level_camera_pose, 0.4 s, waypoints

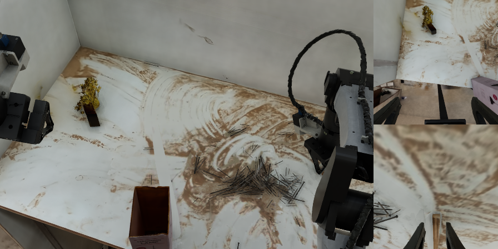R 316 797 453, 6 99 -15, 88 2 47, 28. L -266 511 374, 10 89 46, 98 0 -20, 93. Camera 823, 0 81 58, 100 0 0
R579699363506599485588502547028 L434628343510589546598500480093

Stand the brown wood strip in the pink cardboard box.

R579703363506599485589501546029
